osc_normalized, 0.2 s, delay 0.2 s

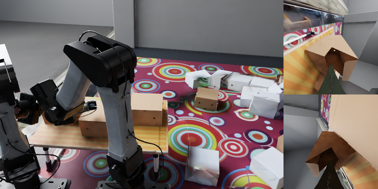R 299 125 90, 87 17 -46, -43 -16 -89, 0. L 300 212 87, 85 -27 -45, 43 -12 89, 0. Camera -430 -195 579, 86 5 -50, 6 -100 0

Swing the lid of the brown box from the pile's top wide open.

[0.013, -0.003, -0.005, 0.000, 0.000, 0.000, 1.00, 0.011, -0.001, -0.039, 0.003, 0.004, -0.008, 1.00]
